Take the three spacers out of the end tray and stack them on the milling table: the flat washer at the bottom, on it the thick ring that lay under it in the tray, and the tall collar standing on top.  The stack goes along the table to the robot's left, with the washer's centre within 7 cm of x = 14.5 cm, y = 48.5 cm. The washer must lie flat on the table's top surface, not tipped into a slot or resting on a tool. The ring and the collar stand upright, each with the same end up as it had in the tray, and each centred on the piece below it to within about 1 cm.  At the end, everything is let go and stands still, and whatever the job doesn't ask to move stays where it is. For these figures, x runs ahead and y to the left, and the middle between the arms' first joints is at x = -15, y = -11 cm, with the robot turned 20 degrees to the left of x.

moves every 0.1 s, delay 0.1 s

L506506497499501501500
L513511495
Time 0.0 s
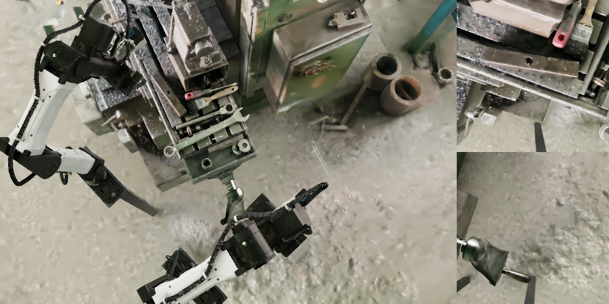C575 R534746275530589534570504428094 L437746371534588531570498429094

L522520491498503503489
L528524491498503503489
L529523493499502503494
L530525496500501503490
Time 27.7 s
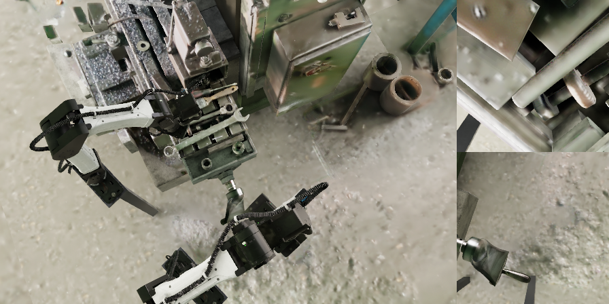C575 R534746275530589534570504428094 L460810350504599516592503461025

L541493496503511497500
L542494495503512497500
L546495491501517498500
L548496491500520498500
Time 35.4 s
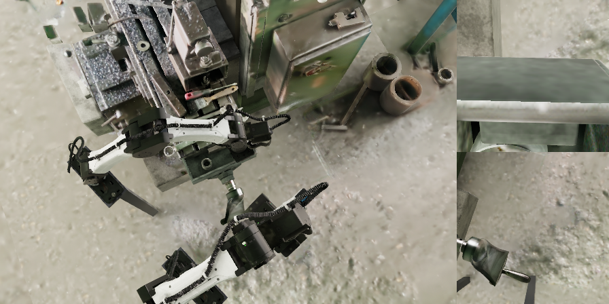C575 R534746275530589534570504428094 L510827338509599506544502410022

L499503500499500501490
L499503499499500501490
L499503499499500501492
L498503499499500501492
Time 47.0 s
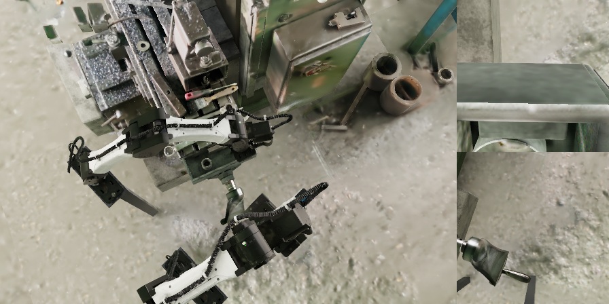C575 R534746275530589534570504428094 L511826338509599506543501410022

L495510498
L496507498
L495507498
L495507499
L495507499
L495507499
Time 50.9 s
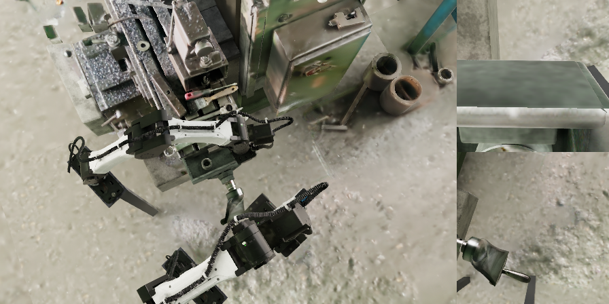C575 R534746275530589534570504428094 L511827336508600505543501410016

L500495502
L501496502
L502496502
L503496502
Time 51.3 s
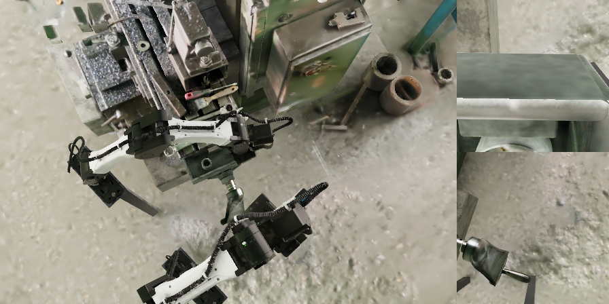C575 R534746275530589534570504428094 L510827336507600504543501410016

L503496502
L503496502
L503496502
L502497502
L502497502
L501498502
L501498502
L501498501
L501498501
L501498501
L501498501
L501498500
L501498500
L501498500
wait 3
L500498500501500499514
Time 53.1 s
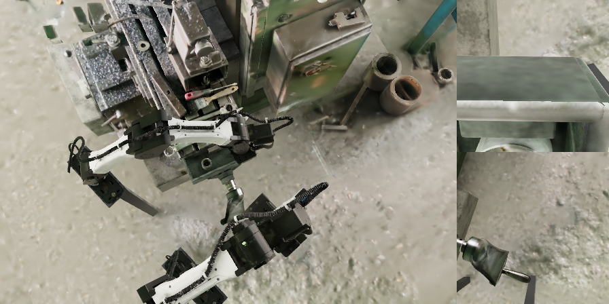C575 R534746275530589534570504428094 L511826336507600504543501410016

hold
hold
L500500498499500500491
L499501497499500500495
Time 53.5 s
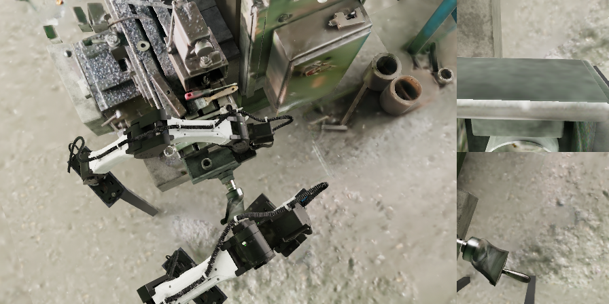C575 R534746275530589534570504428094 L511825337508600506543502410023

L499502497499500501495
L499502497
L498502498
L499502498
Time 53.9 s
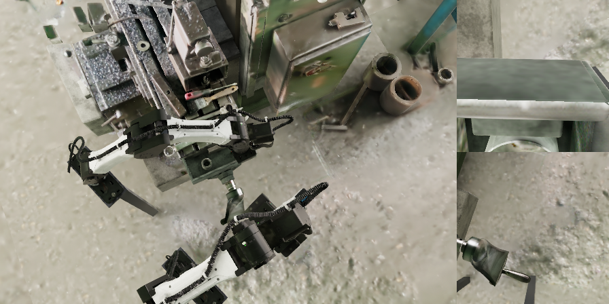C575 R534746275530589534570504428094 L511825337508600506543502410020

L499502498
L498502498
L499498499500500499500
L500493500
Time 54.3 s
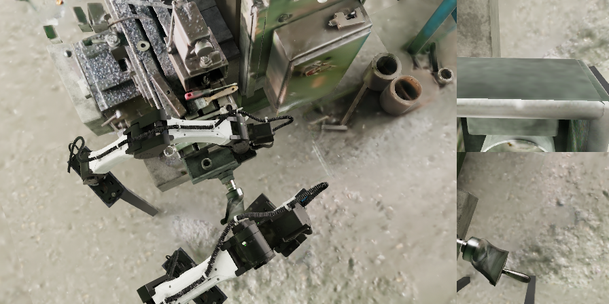C575 R534746275530589534570504428094 L511825336508600505543501410020

L500485501501500496500
L502476501501500494500
L503474501501500493500
L505476502501500493500
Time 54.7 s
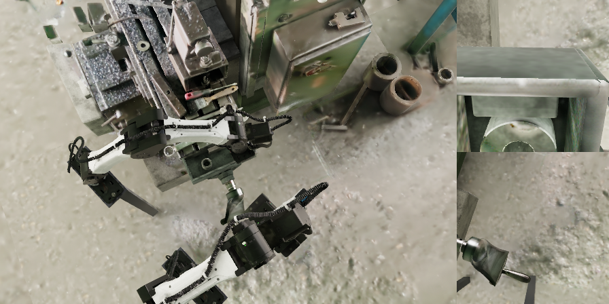C575 R534746275530589534570504428094 L511820336511599506543500410020

L503488502501500496500
L501497501
hold
hold
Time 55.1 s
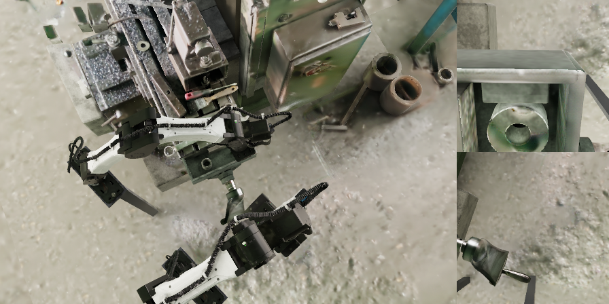C575 R534746275530589534570504428094 L511817336514599506543499410020

hold
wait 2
L502500501
L501500501
L501500501
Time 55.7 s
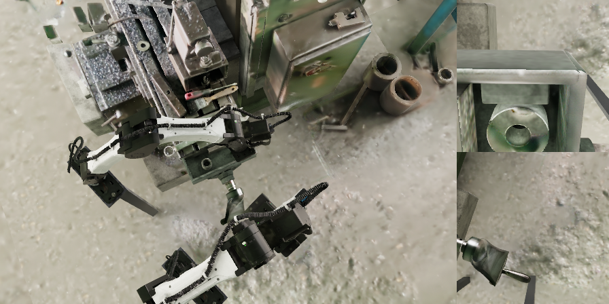C575 R534746275530589534570504428094 L511817336515599506543499410020

hold
hold
L498502503501500501512
L496503504501500502512
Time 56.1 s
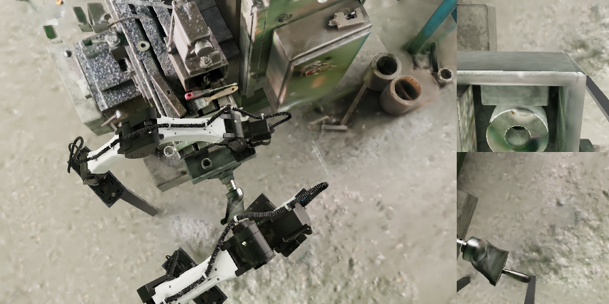C575 R534746275530589534570504428094 L511818336515599506543499410028

L495505505501500502507
L493506506501500503514
L491508507501500503513
L492507508501500503507
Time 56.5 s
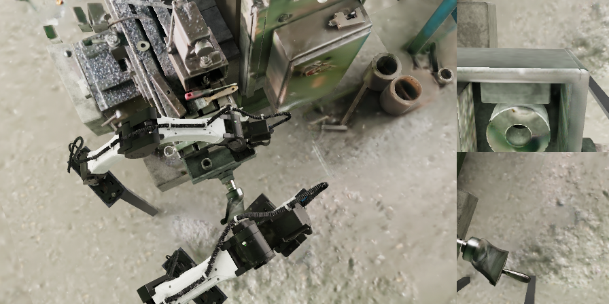C575 R534746275530589534570504428094 L510819336513599506543500410045

L494506506
L497502506
L497502506
L497502506
L497502506
L497502506
L497502505
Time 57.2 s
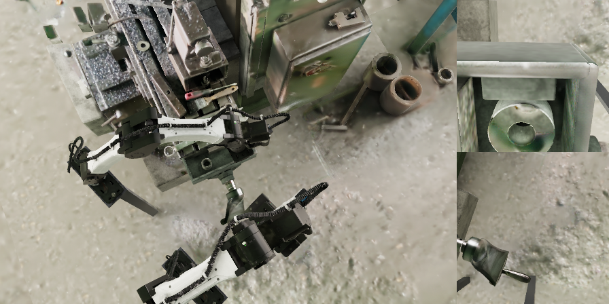C575 R534746275530589534570504428094 L510819336512599506543500410045

L498502504
L498502502
L498502501
L498502501
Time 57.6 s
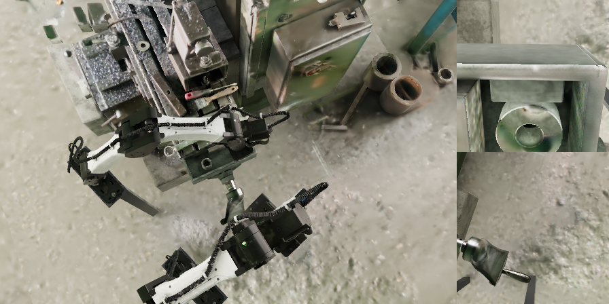C575 R534746275530589534570504428094 L509819337512599506543500410045

L498502500
L498502500
L499502500
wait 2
L500506501
L501510503
L500514504
L501516503
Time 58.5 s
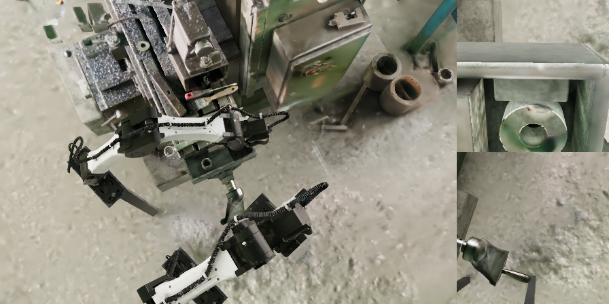C575 R534746275530589534570504428094 L509820338512599507543501410045

L502518502
L503519501
L503518501
L503520500
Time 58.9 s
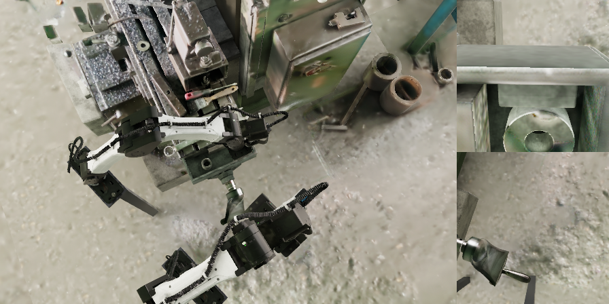C575 R534746275530589534570504428094 L509822338513599507543501410045

L502521500
L501521500
L501521500
L502521500
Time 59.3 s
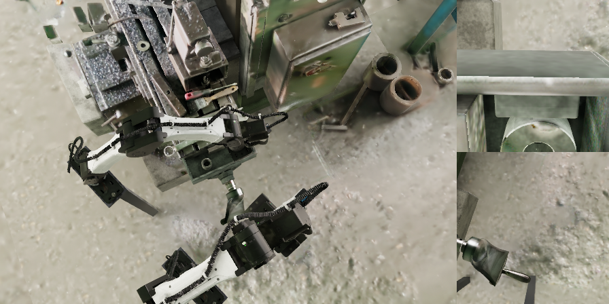C575 R534746275530589534570504428094 L509824338512599507543501410045

L502520500
L501518500
L501516500
L501514500
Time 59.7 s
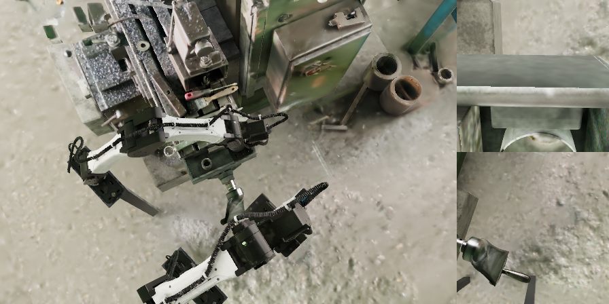C575 R534746275530589534570504428094 L509826338513599507543501410045

L500514500
L500512500
L501507499
L501505498
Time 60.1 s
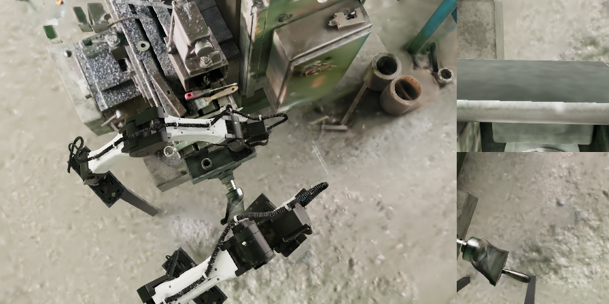C575 R534746275530589534570504428094 L509828339512599508543502410045

L501505498
L501505498
L501505498
L501505498
L501505498
L501505498
L501504498
L501505498
L501505498
L500505499
L500505500
L500505500
L500505500
L500505500499500500492
L500505500499500500492
L498502500499500500484
L498495500499500500484
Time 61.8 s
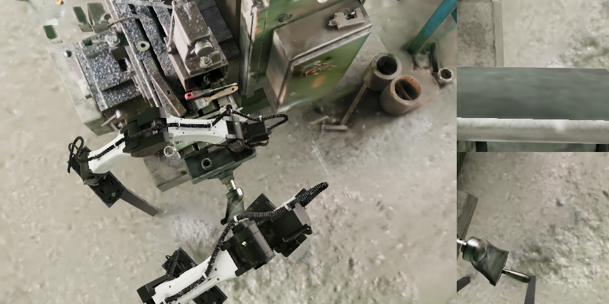C575 R534746275530589534570504428094 L510829339512599507543502410039

L497495500499500500484
L498495500499500500492
L497495500499500500492
L497495500499500500492
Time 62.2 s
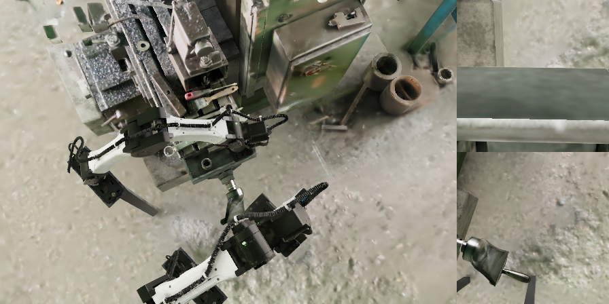C575 R534746275530589534570504428094 L510829339512599507543502410039

L497495500
L497495500
L497495500
L497495500
L497495500
L497496500
L497496500
L497495500
L497495500
L497496500
L497496500
L497496500
L498488500500499499490
L499481500500499497490
L502463501501499493490
L505445501502499489490
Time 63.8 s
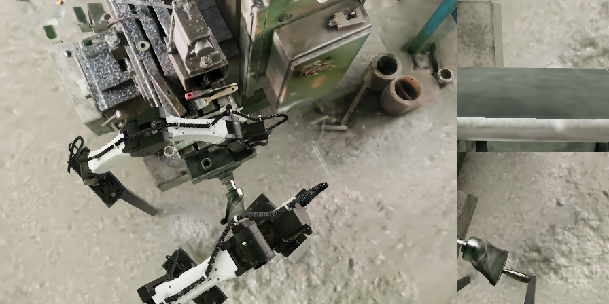C575 R534746275530589534570504428094 L509829339513599507543501410039

L510428502503499484490
L513431503503500484490
L515423503504500482490
L510430503504498484490
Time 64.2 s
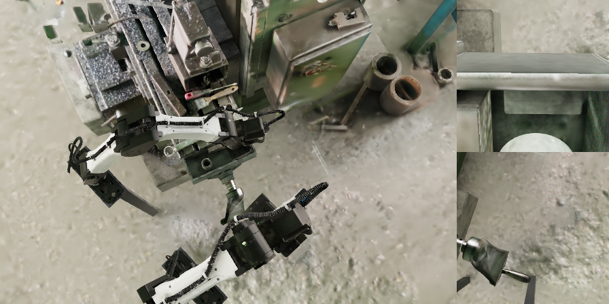C575 R534746275530589534570504428094 L510818340520598508543499410039

L504434503504496485490
L489441506503489488490
L477447509503483490490
L469455513503477492490
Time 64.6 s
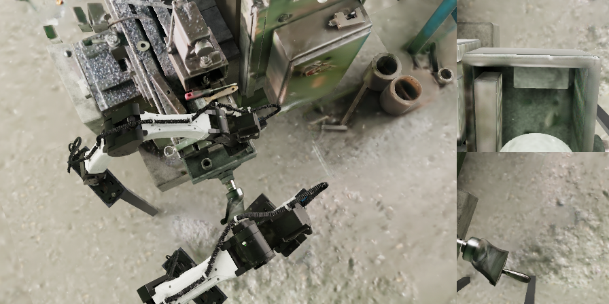C575 R534746275530589534570504428094 L504809340524597510549497413039

L465461516504474493490
L474466515505478493490
L473468515505477494490
L471469515505476494490
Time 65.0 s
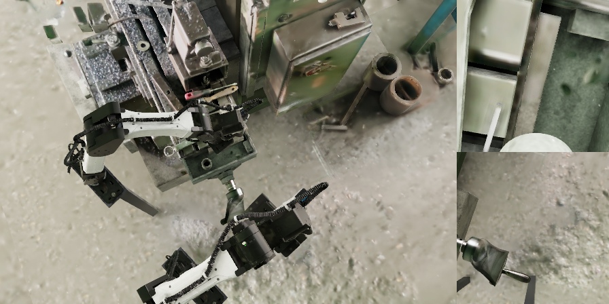C575 R534746275530589534570504428094 L492808342519597515565499424038

L474469514505478494490
L471469516505477495490
L468470517504476496490
L469473515504479497490
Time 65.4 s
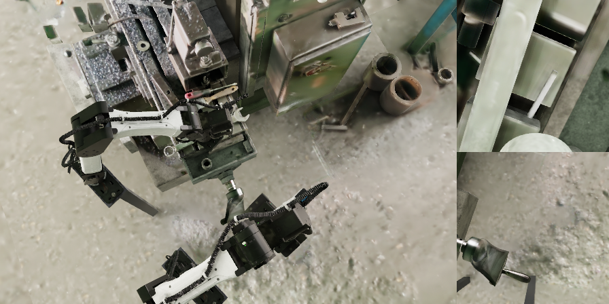C575 R534746275530589534570504428094 L482807345515597518579499438038

L465474516504478497490
L462475517504478498490
L463475517504479498490
L462475521504479498490
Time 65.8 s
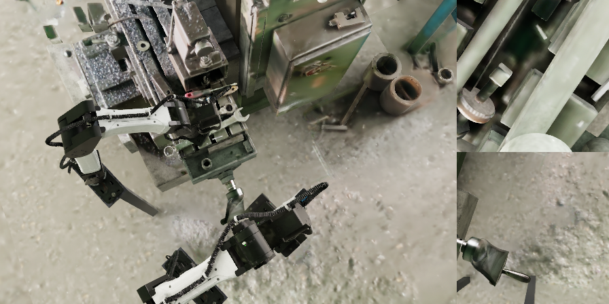C575 R534746275530589534570504428094 L471806349510598519589500454038

L461477523504480498490
L458479524504481499490
L468479519504486499490
L471479521505488499490
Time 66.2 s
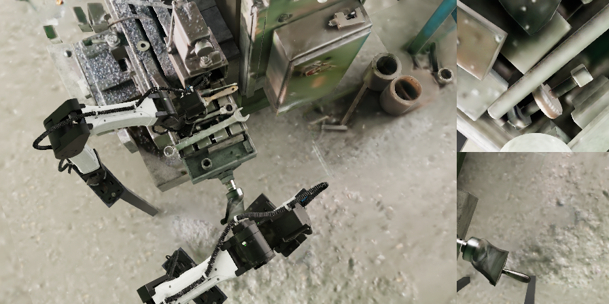C575 R534746275530589534570504428094 L461806355506598519595501468038

L470480525505489499490
L464480530504488499490
L472480524505492499490
L477480525504496499490
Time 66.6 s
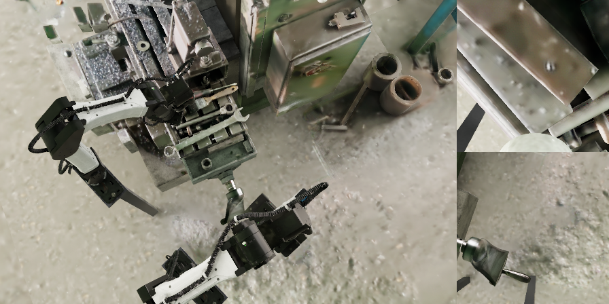C575 R534746275530589534570504428094 L451806364502598520598502482038

L478481527504499499490
L475481533504499499490
L481481526504500498490
L487481527504502497490
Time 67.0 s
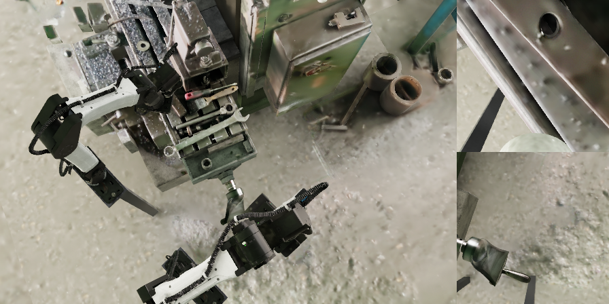C575 R534746275530589534570504428094 L442806373499598520599504487038

L489482531504504497490
L488482538504504497490
L493481536505503497490
L496481538505504496490
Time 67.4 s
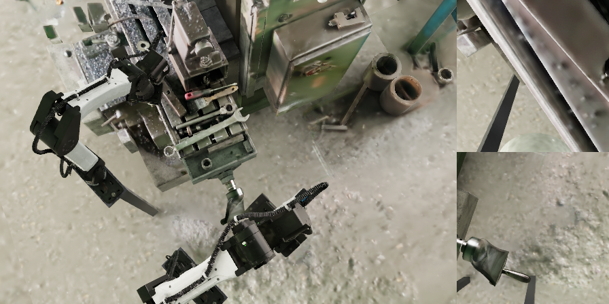C575 R534746275530589534570504428094 L435806380498598518599505487038

L496480541506504496490
L493480547506504496490
L495480541506503496490
L495481541506504496490
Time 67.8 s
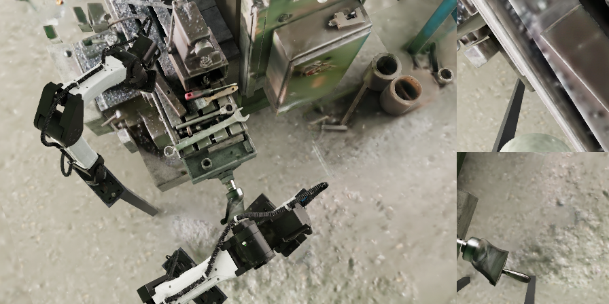C575 R534746275530589534570504428094 L429806391498598518599504487038

L496482542506504496490
L493483547506504496490
L492486551506503497490
L496488550505504497490
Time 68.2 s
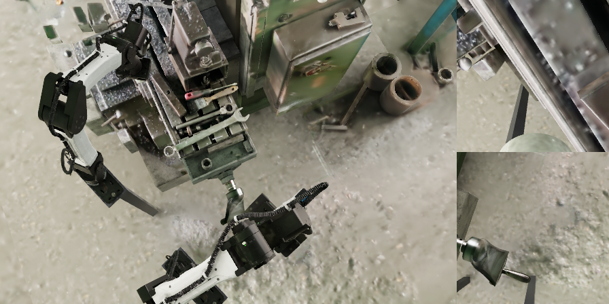C575 R534746275530589534570504428094 L424808403499599517599503486038

L501489545505505497490
L504487534505505497490
L505487528505504497490
L506486526505503497490
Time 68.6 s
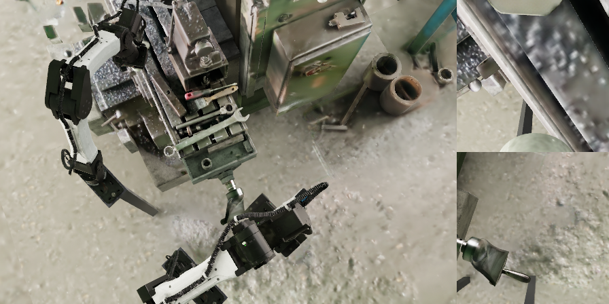C575 R534746275530589534570504428094 L422811411500599516599503483038

L507486527505503497490
L506486524504502498490
L506485521504502498490
L506484517504502498490
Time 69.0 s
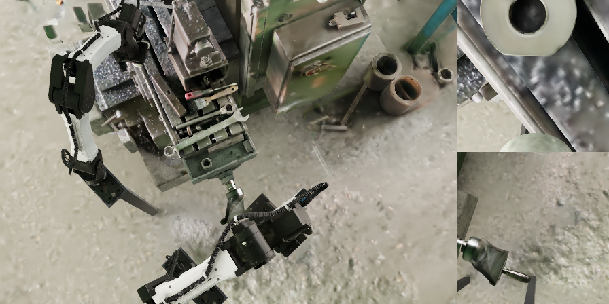C575 R534746275530589534570504428094 L423812416501599516598502482038

L506484515504501498490
L505485515503501498490
L505485516503501498490
L505485515503501498490
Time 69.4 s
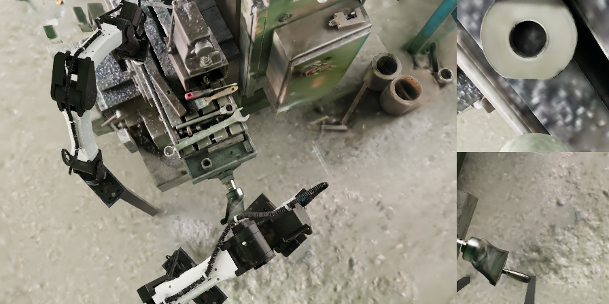C575 R534746275530589534570504428094 L423814419501599517598502481038

L505484512503501498490
L506482510504501497490
L506481509504501497490
L506481509504501498490
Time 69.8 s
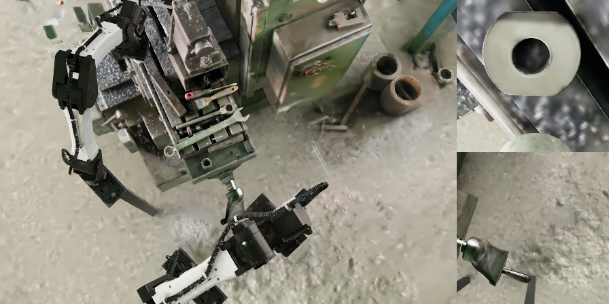C575 R534746275530589534570504428094 L423814419501599516598502480038

L505481508503500498490
L505481508503500498490
L505483507503500498490
L503489502
